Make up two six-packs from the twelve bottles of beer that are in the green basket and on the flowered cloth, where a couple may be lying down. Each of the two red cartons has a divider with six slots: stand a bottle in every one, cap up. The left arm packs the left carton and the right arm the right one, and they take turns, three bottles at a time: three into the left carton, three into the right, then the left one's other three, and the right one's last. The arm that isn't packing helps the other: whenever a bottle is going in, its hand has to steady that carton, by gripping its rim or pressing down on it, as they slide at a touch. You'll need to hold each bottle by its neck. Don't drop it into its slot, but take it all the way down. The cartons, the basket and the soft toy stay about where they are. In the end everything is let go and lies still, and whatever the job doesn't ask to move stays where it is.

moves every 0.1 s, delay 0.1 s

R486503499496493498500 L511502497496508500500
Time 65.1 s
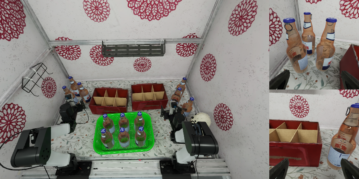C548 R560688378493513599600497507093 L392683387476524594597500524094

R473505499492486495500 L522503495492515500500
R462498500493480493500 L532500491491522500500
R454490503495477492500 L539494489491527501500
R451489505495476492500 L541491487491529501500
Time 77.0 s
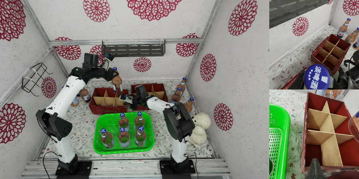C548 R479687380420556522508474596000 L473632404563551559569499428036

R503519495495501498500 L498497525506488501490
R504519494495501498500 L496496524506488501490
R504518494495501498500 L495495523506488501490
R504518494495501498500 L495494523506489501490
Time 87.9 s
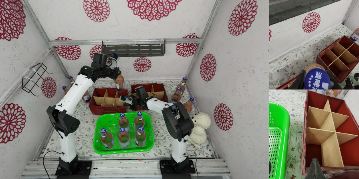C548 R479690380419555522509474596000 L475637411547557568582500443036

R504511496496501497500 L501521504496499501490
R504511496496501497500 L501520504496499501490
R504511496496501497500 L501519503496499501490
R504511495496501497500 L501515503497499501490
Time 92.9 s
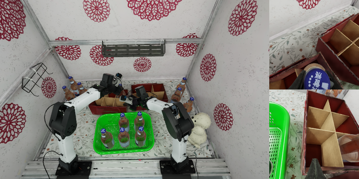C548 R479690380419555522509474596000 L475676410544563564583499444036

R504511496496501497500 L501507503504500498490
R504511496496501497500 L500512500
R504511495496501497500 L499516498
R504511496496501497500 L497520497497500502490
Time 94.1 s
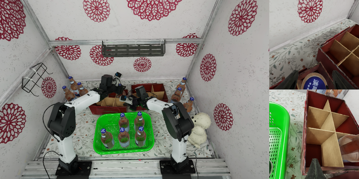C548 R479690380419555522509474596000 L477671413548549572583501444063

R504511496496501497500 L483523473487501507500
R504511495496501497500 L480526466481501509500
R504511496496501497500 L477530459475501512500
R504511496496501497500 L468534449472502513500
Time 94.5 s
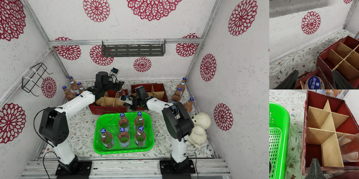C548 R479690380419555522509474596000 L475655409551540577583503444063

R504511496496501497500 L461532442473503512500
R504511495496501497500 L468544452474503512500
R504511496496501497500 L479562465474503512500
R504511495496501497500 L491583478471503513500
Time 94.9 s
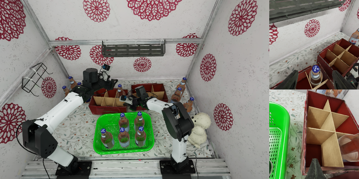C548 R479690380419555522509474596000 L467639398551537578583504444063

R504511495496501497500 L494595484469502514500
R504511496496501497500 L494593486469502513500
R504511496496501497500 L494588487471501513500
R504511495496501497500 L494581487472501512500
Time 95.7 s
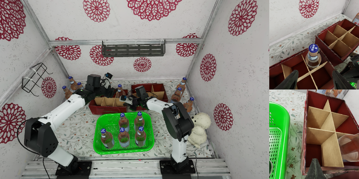C548 R479690380419555522509474596000 L464659392548557566581499442063

R504511495496501497500 L484491455495501502500
R504511496496501497500 L487500452493502503500
R504511496496501497500 L487510444490503504500
R504511496496501497500 L490510454490503504500
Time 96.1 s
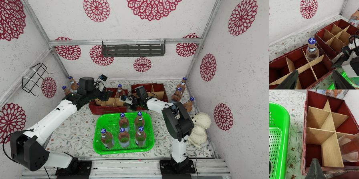C548 R479690380419555522509474596000 L459654382549555568581500441063

R504511496496501497500 L492509453491503503500
R504511495496501497500 L495512449491503504500
R504511495496501497500 L495517441491504504500
R504511496496501497500 L494513452492503504500
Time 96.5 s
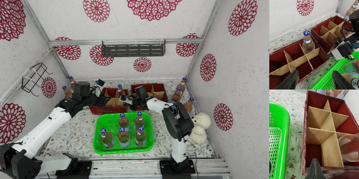C548 R479690380419555522509474596000 L458653371551556565579500438063

R504511496496501497500 L491513455492502504500
R504511495496501497500 L491516453491501505500
R504511496496501497500 L491521445491502505500
R504511495496501497500 L490517454491501505500
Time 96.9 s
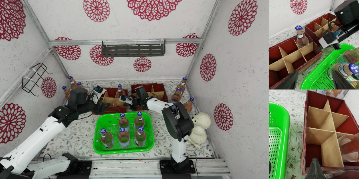C548 R479690380419555522509474596000 L458653359555555563575500434063

R504511495496501497500 L486517456492500505500
R504511495496501497500 L485519455492501505500
R504511496496501497500 L485524447491502505500
R504511495496501497500 L485520457491501505500
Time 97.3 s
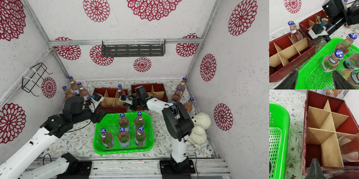C548 R479690380419555522509474596000 L458653346558555560572501430063

R504511496496501497500 L484520458492501505500
R504511495496501497500 L483524457492501506500
R504511496496501497500 L482528452492503506500
R504511496496501497500 L482522460492501506500
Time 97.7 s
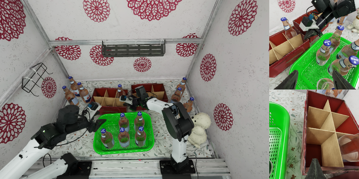C548 R479690380419555522509474596000 L457654335562554557567501426063

R504511496496501497500 L482521467493500506500
R504511495496500497500 L483523471492500506500
R504511496496501497500 L483525472492500506500
R504511496496501497500 L482522475493500506500
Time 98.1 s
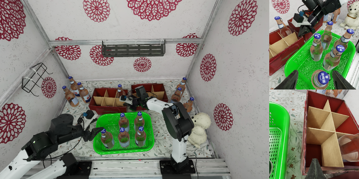C548 R479690380419555522509474596000 L455655325566551555563502422063

R504511496496501497500 L484520479493500506500
R504511495496501497500 L485520482493499506500
R504511496496501497500 L486520483493499506500
R504511496496501497500 L486520482494499506500
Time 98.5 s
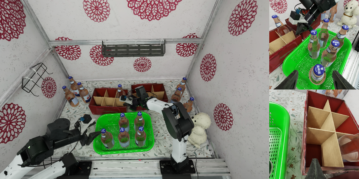C548 R479690380419555522509474596000 L453656321568551553561501421063

R504511496496501497500 L485519484494499506500
R504511495496501497500 L485519485494498506500
R504511496496501497500 L485518489494497506500
R504511496496501497500 L486518491494497506500
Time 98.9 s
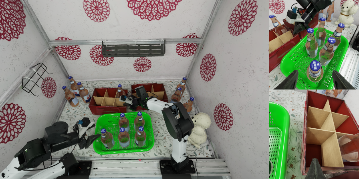C548 R479690380419555522509474596000 L453656318570550552559502419063

R504511496496501497500 L487517493493497507500
R504511495496501497500 L487517494493497507500
R504511495496501497500 L488517493494497506500
R504511496496501497500 L489516493494497506500
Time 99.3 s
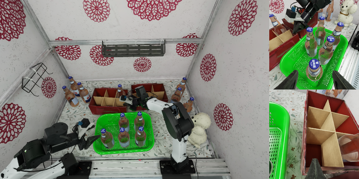C548 R479690380419555522509474596000 L452657317569551551559502419063

R504511495496501497500 L489514494494497506500
R504511496496501497500 L491512496495498505500
R504511495496501497500 L493509497496499504500
R504511496496501497500 L496504497
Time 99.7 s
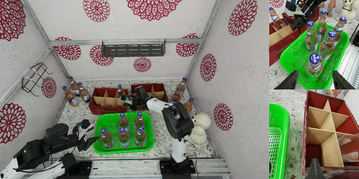C548 R479690380419555522509474596000 L450660316566555550560501420063

R504511496496501497500 L498501498
R504511496496501497500
R504511496496501497500 L501497500
R504511496496501497500 L501496500
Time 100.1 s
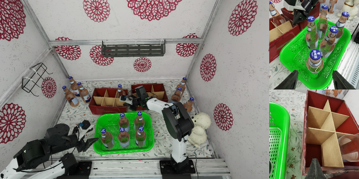C548 R479690380419555522509474596000 L449662315564558550561500421063

R504511495496501497500 L501496500
R504511495496501497500 L501496500
R504511496496501497500 L501496500
R504511496496501497500 L502497500
R504511495496501497500 L502498500
R504511496496501497500 L501498500
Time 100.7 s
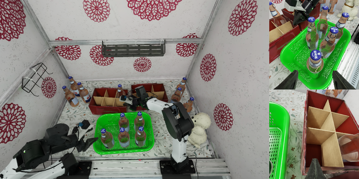C548 R479690380419555522509474596000 L449661315565558550561500421063

R504511496496501497500 L501498500
R504511495496501497500 L501498500
R504511495496501497500
R504511496496501497500
R504511496496501497500 L511506509503500497500
R504511496496501497500 L521513518506499494500
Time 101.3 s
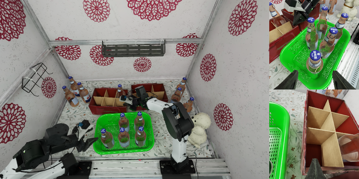C548 R479690380419555522509474596000 L450661315565557550561500421063

R504511496496501497500 L521516518505499495500
R504511496496501497500 L519526517502499498500
R504511495496501497500 L517529517
R504511496496501497500 L515532515
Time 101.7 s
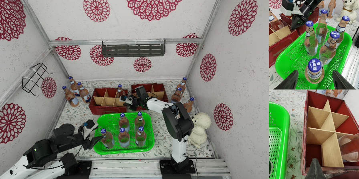C548 R479690380419555522509474596000 L455666319568552551559501420063

R504511496496501497500 L509536510497498503500
R504511496496501497500 L506533507496498504500
R504511496496501497500 L503525505497498504486
R504511495496501497500 L501520503497498503486
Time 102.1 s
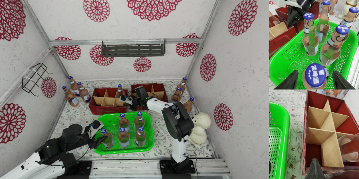C548 R479690380419555522509474596000 L458674322567554550559501419060

R504511495496501497500 L499512502498498502492
R504511496496501497500 L499510502498498502500
R504511496496501497500 L498512501498498502500
R504511496496501497500 L498512501498498502500
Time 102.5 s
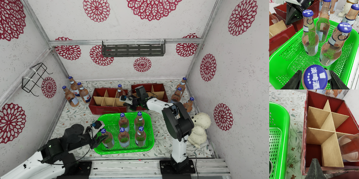C548 R479690380419555522509474596000 L459675322567555550559501419050

R504511496496501497500 L498511501498498502460
R504511495496501497500 L498507501499498502460
R504511496496501497500 L499504501499498501462
R504511496496501497500 L498504501499498501463
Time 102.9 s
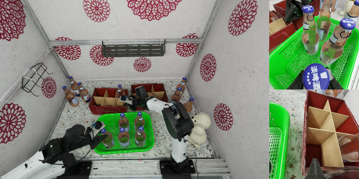C548 R479690380419555522509474596000 L459677323566556550560501420038

R504511496496501497500 L498504501499499501463
R504511495496501497500 L503486504504499495490
R504511496496501497500 L509468507508500490490
R504511496496501497500 L511454508511500486490
R504511496496501497500 L512440510514500483490
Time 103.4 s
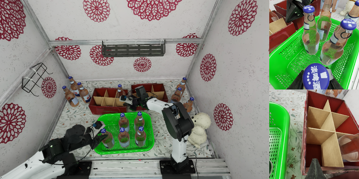C548 R479690380419555522509474596000 L459677323566556550560500420038

R504511495496501497500 L509427507512500486490
R504511495496501497500 L509427507512500486490
R504511495496501497500 L509428506513501485490
R504511496496501497500 L507417505513501485490
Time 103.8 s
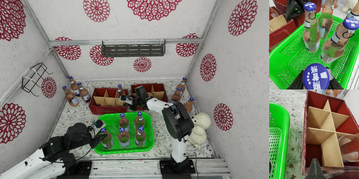C548 R479690380419555522509474596000 L458677323562561549561500421038

R504511496496501497500 L508416505514501484490
R504511495496501497500 L511418506515502483490
R504511496496501497500 L513425508517502480490
R504511496496501497500 L512412510516501481490
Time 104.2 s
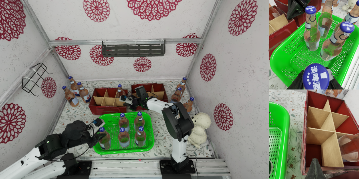C548 R479690380419555522509474596000 L457673322560564547562500421038

R504511496496501497500 L512413510516501481490
R504511496496501497500 L514413510517501480490
R504511495496500497500 L514422509519502478490
R504511495496501497500 L512411509518501480490
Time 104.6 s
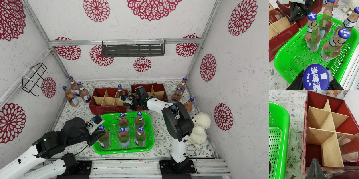C548 R479690380419555522509474596000 L457668323559565548562500422038

R504511496496501497500 L511413509517501481490
R504511496496501497500 L512414510518501480490
R504511496496501497500 L513421510519502478490
R504511496496501497500 L510413512517500481490
